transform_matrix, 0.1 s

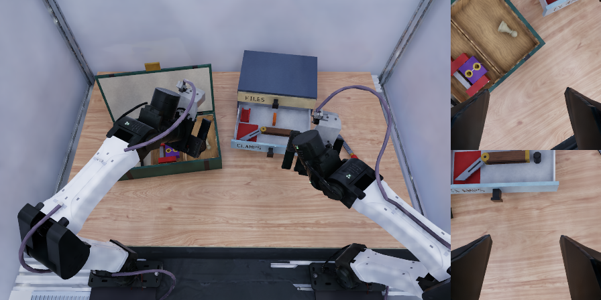R 261 -179 221, 81 -3 -59, -12 -99 -11, 76. L 310 124 231, 58 -40 -71, -52 -85 6, 82. Camera -176 13 974, 52 2 -85, 1 -100 -1
right matrix: 0.581 -0.122 0.805 0.261 -0.159 -0.987 -0.034 -0.179 0.799 -0.108 -0.592 0.221; gripper: 0.076
left matrix: 0.628 -0.524 0.575 0.310 -0.341 -0.850 -0.402 0.124 0.700 0.056 -0.712 0.231; gripper: 0.082

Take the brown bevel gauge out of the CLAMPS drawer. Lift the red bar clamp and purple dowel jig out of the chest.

right matrix: 0.687 0.238 0.686 0.301 0.163 -0.971 0.173 -0.158 0.708 -0.007 -0.707 0.214; gripper: 0.067
left matrix: 0.828 -0.219 0.516 0.342 -0.126 -0.970 -0.210 0.171 0.546 0.109 -0.830 0.181; gripper: 0.078
